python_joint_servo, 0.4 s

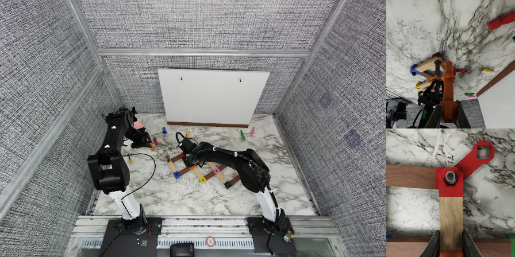R joints 52 126 96 -40 6 16, 324 76 35, 30 20 -93, 56 -83 0, 26. L joints 11 105 96 -80 29 -79, 352 288 174, 10 -46 -88, 99 1 11, 19. Camera -124 59 886, 64 0 -77, 0 -100 0
right.servo_j([0.900, 2.192, 1.672, -0.704, 0.098, 0.286])
right.gripper.move(0.026)
left.servo_j([0.184, 1.825, 1.672, -1.388, 0.506, -1.383])
left.gripper.move(0.019)

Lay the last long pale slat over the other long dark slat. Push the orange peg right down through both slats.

right.servo_j([0.902, 2.223, 1.728, -0.731, 0.099, 0.291])
right.gripper.move(0.014)
left.gripper.move(0.006)
